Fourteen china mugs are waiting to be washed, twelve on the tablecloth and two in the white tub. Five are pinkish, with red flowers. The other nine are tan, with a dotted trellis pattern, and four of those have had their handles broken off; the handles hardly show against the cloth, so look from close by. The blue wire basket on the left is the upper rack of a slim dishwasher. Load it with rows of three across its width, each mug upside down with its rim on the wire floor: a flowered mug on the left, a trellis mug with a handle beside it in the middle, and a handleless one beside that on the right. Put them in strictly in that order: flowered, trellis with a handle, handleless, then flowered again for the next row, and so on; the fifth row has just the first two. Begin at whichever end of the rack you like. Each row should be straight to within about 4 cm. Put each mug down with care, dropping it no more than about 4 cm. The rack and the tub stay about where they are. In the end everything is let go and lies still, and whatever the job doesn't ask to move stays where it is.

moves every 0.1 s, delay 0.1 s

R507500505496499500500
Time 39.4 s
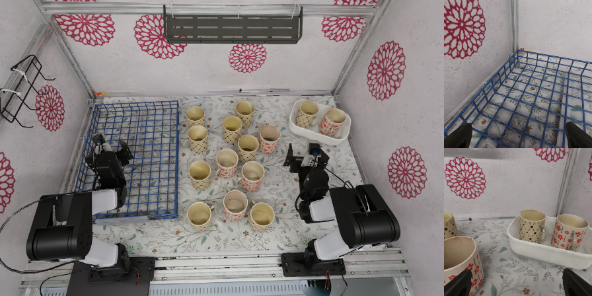C558 R572693374510506599599497490092 L396696377456527586589502545092

R513499509492498500500
R523496518486496501500
R527493524481494501500
R516501518483493501500
R513512516477491501500
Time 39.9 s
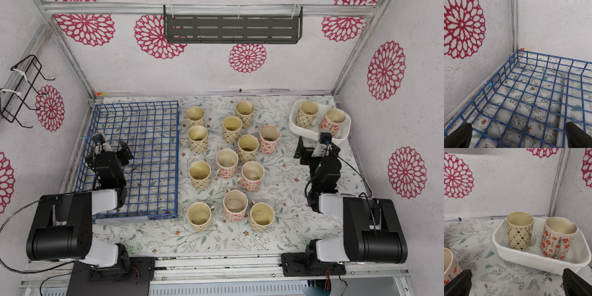C558 R583688380513514598599497487092 L396696377456527586589502545092

R514521515473490502500
R511512513479491501500
R517507515479492501500
R517515514475490502500
R511515512478491502500
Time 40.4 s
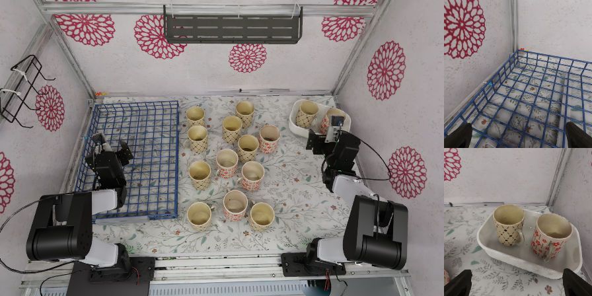C558 R591688387507536593600495494092 L396696377456527586589502545092

R517511512478492502500
R517513511476491503500
R512511510480492503500
R517508510479493503500
R515511507477492503500
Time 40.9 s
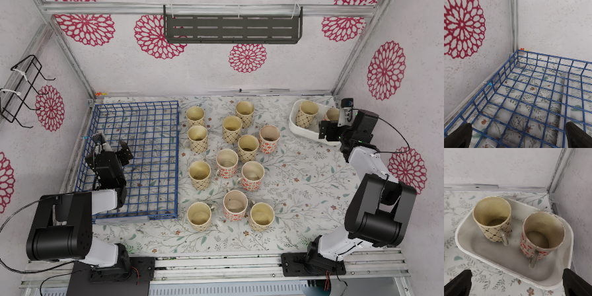C558 R602689395503556583600495500092 L396696377456527586589502545092

R512509508481493503500
R511509505482493503500
R509511499482494504500
R509508503483494504500
R508507502485494504500
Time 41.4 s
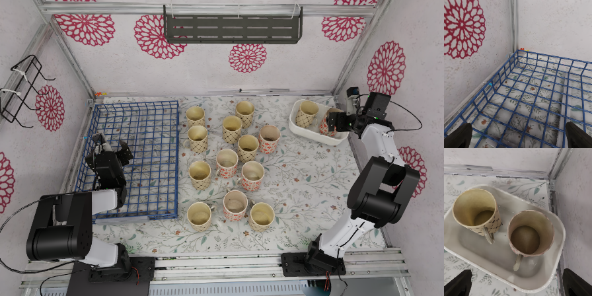C558 R610689401499571571600496505092 L396696377456527586589502545092

R503508498487495504500
R500508497489495504500
R499508497490496504500
R500505499491496503500
R502504500492497503500
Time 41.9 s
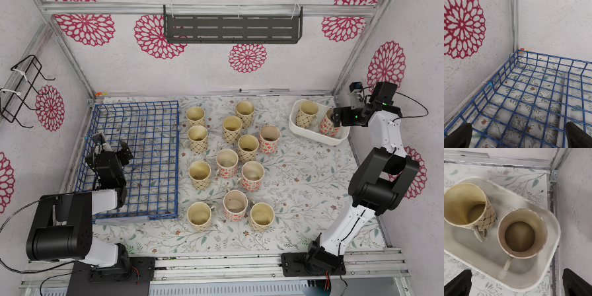C558 R613689403496578562600498509092 L396696377456527586589502545092

R503504500492497503500
R502505499493497503500
R500506497494497503500
R498507495495498502500
R497505496496498502500
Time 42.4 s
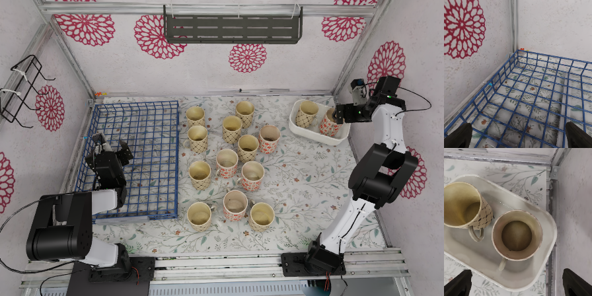C558 R616689405495582558599499510092 L396696377456527586589502545092

R497504498498498502500
R498503499498499502500
R498503499
R498502499
R498502499
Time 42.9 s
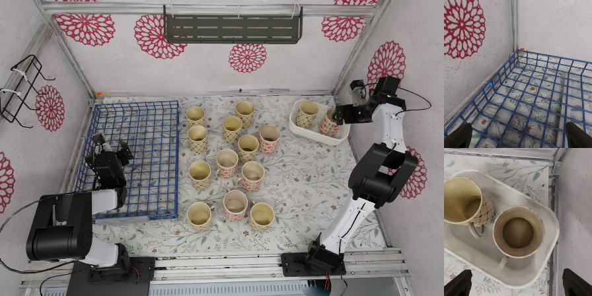C558 R615690404494583556599500511092 L396696377456527586589502545092

R498500500
hold
hold
hold
hold
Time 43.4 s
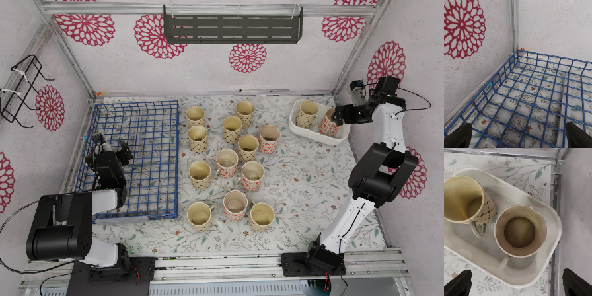C558 R615690404493583555599501511092 L396696377456527586589502545092

hold
R502509510501503499500 L504498499500501498500
R505519519502507499500 L507497499499502495500
R504526524502506499500 L514493498499504491500
R503530523501505499500 L519487498499506487500
R499529521500503498500 L523484499500507485500
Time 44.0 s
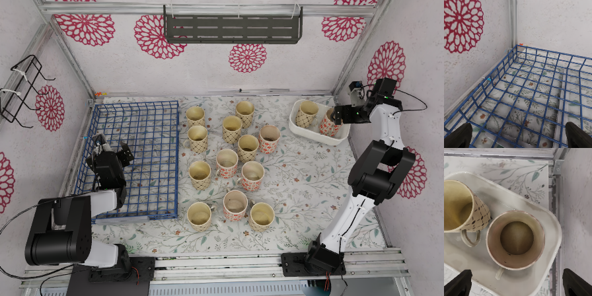C558 R616695408493583556600502508092 L397697376459531586590499544092

R498526521501502498500 L524484500499507484500
R499524521501502498500 L525488499498507484500
R501523521501503497500 L525489498497507483500
R501519519501503497500 L525489498497507483500
R500514517502502497500 L525487498497507483500
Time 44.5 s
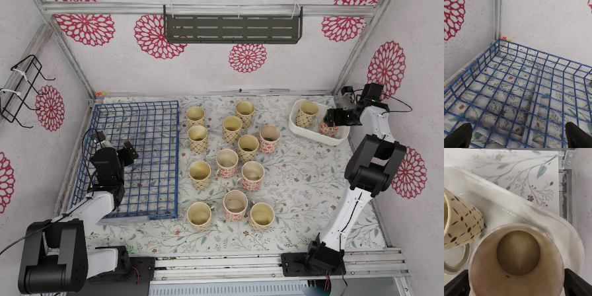C558 R615708414493584554600504508092 L405692375472538588592483537092

R500506513502502497500 L526486498498508483500
R501501509502502497500 L526486498498508483500
R501497507502502497500 L526485497498508483500
R501497506501502497500 L526483498498508483500
R501498505501502497500 L527482498499508483500
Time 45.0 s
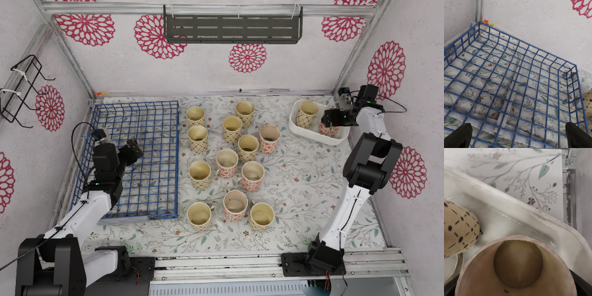C558 R615711416493583555600503508092 L414689373487546588590467530092

R500498505501502497500 L527481497499508483500
R500500503 L527482497499508483500
R500501502 L526480497499507483500
R501501500500501500460 L527479497499507482500
R501501499500500500460 L527478497499508482500
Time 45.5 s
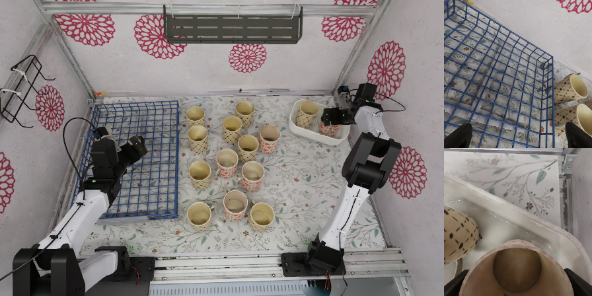C558 R615710418496583556600501507086 L422686372504550586584451525092

R500489501499500500460 L527478497500508483500
R500477504499500500460 L527477497500508483500
R499463501500500500460 L526478497500507484500
R497449497 L524477497500507485500
R495446494 L520478497501506487500
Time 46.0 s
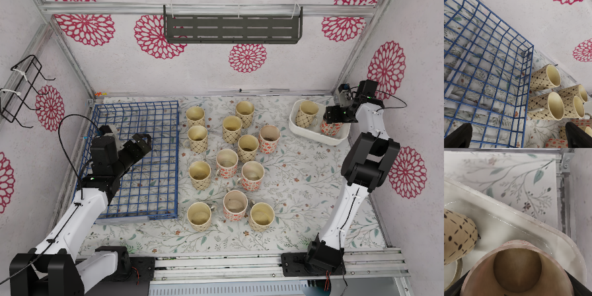C558 R616708418496585553600501505081 L430683371520551584574437521092

R492440490504499501490 L519478498501506487500
R489433486505499501490 L520478498501506488500
R487428485506499501490 L519477498502506488500
R489430489508499500490 L515479499503504491500
R483426488510499501490 L514480499502504491500
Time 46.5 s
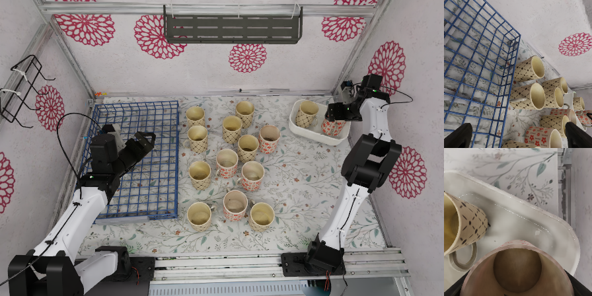C558 R614701414494588548600504505081 L436680370532549581566427519092

R476426485510499504490 L515478499502504491500
R469426480509499506490 L517477499503505490500
R473436484508499506490 L513478499503504492500
R478447488508498505490 L510481500503503494500
R473453486507499508490 L511479500504504493500
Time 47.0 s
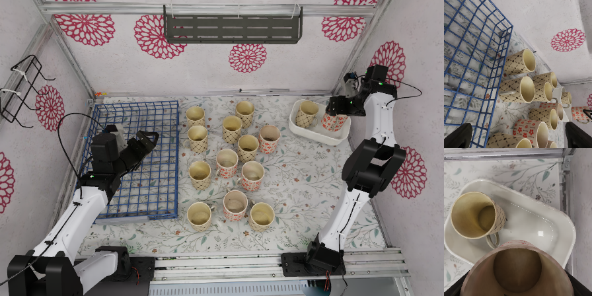C558 R608688409492587549600507503081 L440679369539548579560422518092

R466452483507499510490 L514477500504504492500
R456445478508499513490 L517475500503505490500
R460446481508498511490 L514475501504504492500
R457450483508499514490 L514474501504505491500
R455458484507500516490 L515475500504505490500
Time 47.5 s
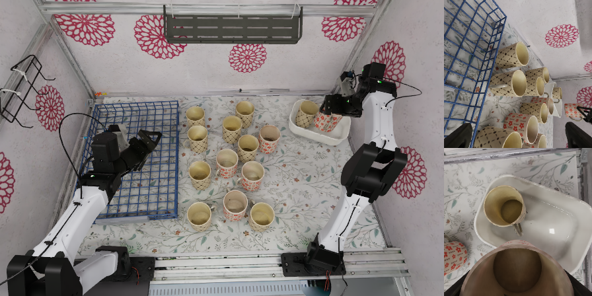C558 R599681404485586549599517502081 L444677368545546576554418518092

R450465482506501519490 L518474500504506489500
R444465483506500521490 L519473500504506488500
R443462486508500522490 L520473501504506488500
R444459489509501522490 L519473501504506488500
R445459490509501522490 L519473501504506488500
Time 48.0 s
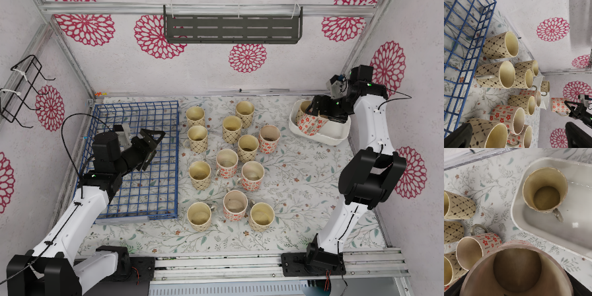C558 R582680398470584546594535497081 L449675367554542573545412517092

R445459490509501523490 L519474501504506488500
R445460489509501523490 L519474501504506488500
R444460488509501524490 L519475501503506488500
R444460489509501524490 L519476500503506487500
R445458490510501524490 L519476500503506487500
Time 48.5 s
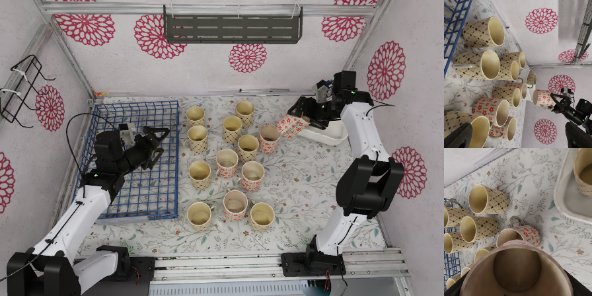C558 R564678394456577546584554491081 L454671366562535570534407516092

R445458490510501525490 L519477499503506487500
R446457490510501525490 L519479499503506488500
R446456490510500525490 L518481498502506488500
R447455491510500525490 L518483498501506488500
R447455491510500526490 L517484497501506488500
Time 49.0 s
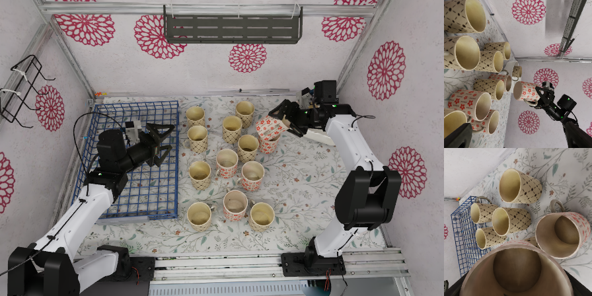C558 R545677389442567547570570485081 L460666366570526566522404515092

R448454490510500526490 L517485496501506488500
R448453490510500526490 L518486496501506488500
R448451490511500526490 L518485496501506488500
R449450491512500526490 L517485496501506488500
R450449490512500527490 L514485497501505489500
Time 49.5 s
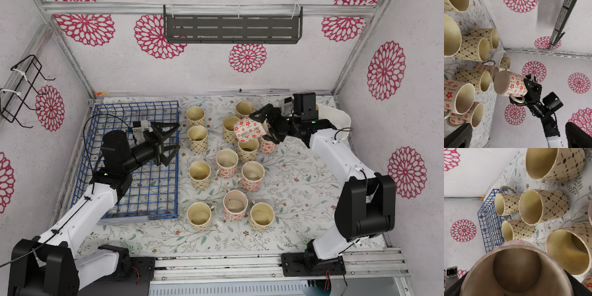C558 R526677385431554548551583479081 L466663365577518562510402516092

R451447491512501527490 L512486497501505491500
R453445492513502526490 L511487497502504492500
R455444493514503526490 L509489497502503494500
R460443495514503525490 L506491497502503496500
R467443496514504523490 L504493498502502497500
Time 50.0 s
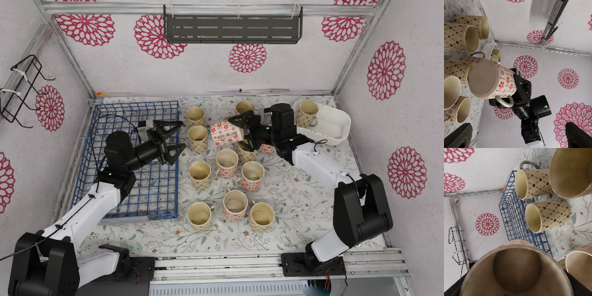C558 R506677380422539548531592475081 L470661365580511559502401517092

R473444499514504521490 L502494499502502498500
R483450501514503517490 L502495499502501499500
R487456500513503515490 L502496499
R489461500512502513490 L502496499
R488465499511502512490 L501496499
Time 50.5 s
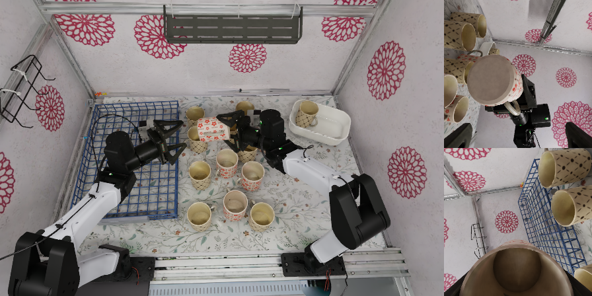C558 R497671378419526553516596476081 L470660365580510559501401516092

R488466499511501512490 L501498499
R490467499511501511490
R492467499511501511490
R492467499511501510490
R492466499511500510490
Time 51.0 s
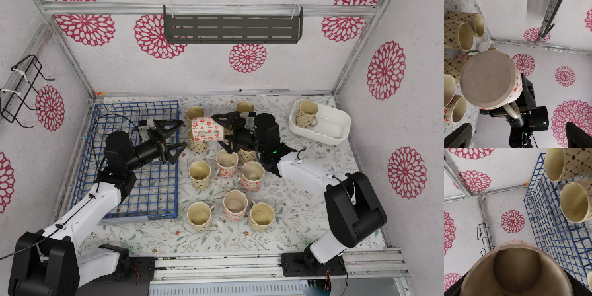C558 R492670378419522554510597476081 L470659365581509558500401515092

R495467499511500509490
R498467500511500508490
R500467500511500507490
R500468499511500507490
R500468499511500507490
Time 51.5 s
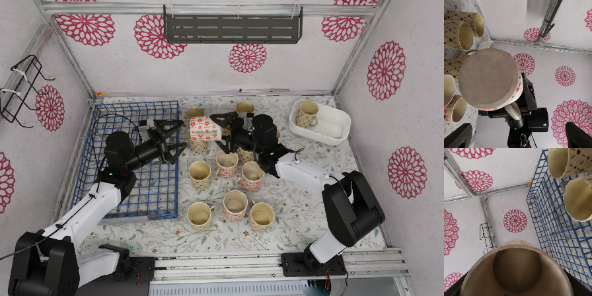C558 R491670378418520554507597475081 L470659365581509558500401515092

R500468499512500507490
R500469499511500506490
R500473498510500505490
R500476498508500504490
R501480498506500503490
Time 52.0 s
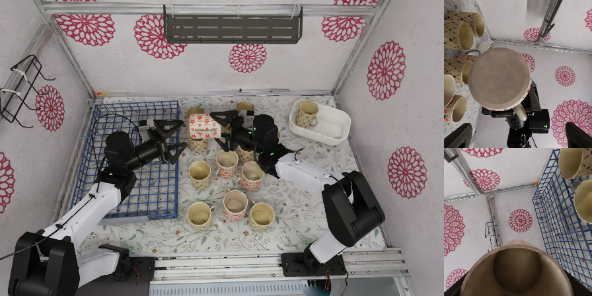C558 R490666378418514555504598480081 L470659365581509558500401515092

R501485498504500502490
R501490498503500501490
R501496499
hold
R500503500
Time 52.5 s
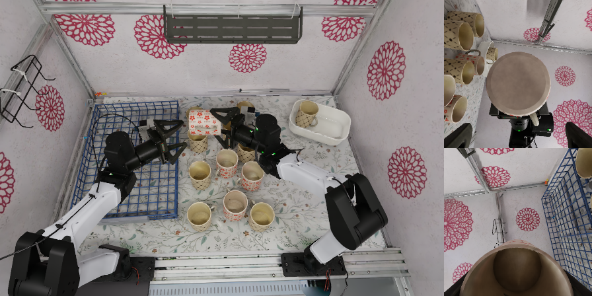C558 R491661377417509556501599486081 L470659365581509558500401515092

R500503500
R500503500 L506500502501499499500
R500503500 L513500505
R500503500 L520500509
R500504500 L522501516
R500503500 L521499524501497499500
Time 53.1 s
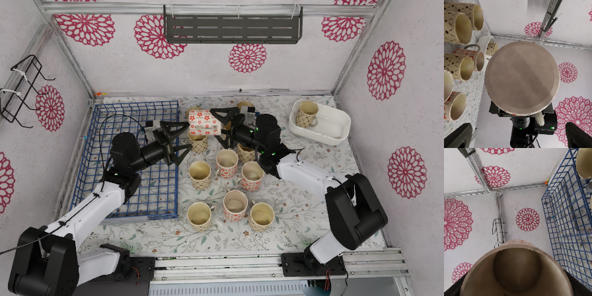C558 R491661377417509556501599486081 L476661364583510555501401516092

R500503500 L520493530503497499500
R500503500 L513489534504497498500
R500502500 L509490534504497498500
L503492529503497499500
L500494525502497499500
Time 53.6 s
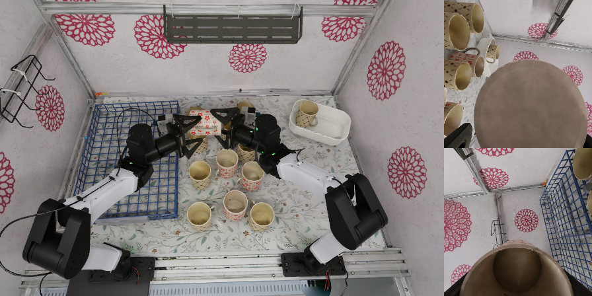C558 R491662378418510556502599485081 L483663372583511555502401517092

L498494518502497499500
L498494513502497499500
L497494511502497499500
L497494510502497499500
L497494510502497499460
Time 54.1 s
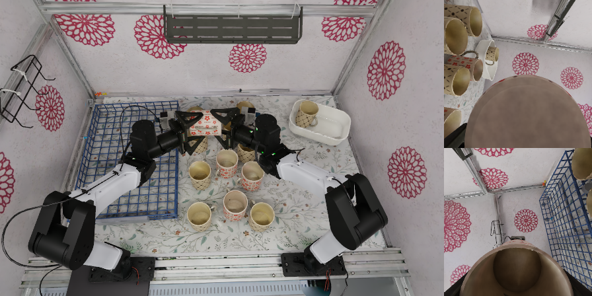C558 R491662378418510556502599485081 L484663375583511555501401517092

L497494510502497499460
R499498500 L497498509500498500460
R499498500 L496497509500498500460
R504499491503496499514 L482501512500497504460
R508501482505493497512 L467504515500496508490
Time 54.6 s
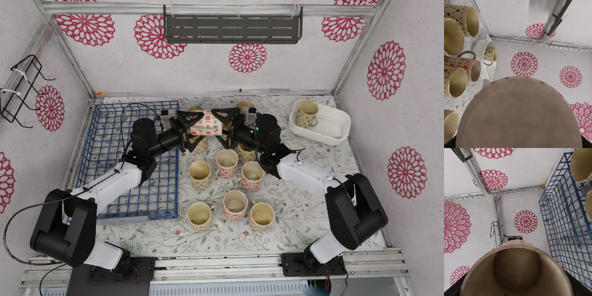C558 R492662378419510557502599485081 L485662376583509554501401515081

R510502479505492496511 L464506515499496509490
R514508479506493493500 L461507514500497512490
R516516480506493490500 L468505508501501514490
R518532479504493486500 L470499506503505515490
R514539486499495486500 L480491502506507512490
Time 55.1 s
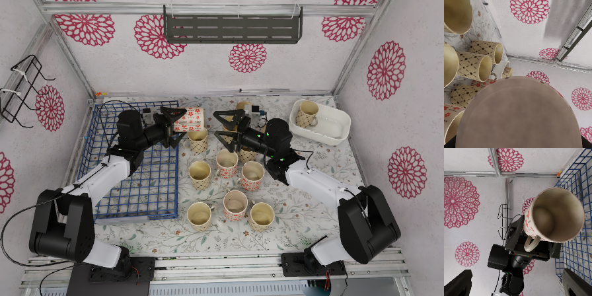C558 R494655368412501548502600502091 L467669385574525562512404524081

R508541488500493485500 L480493503506508513490
R503543489500492484500 L480497504505509516490
R502545489500492483500 L480498505504509516490
R501546487500492482500 L475498507504507517490
R502545486501491482500 L474500507503507518490
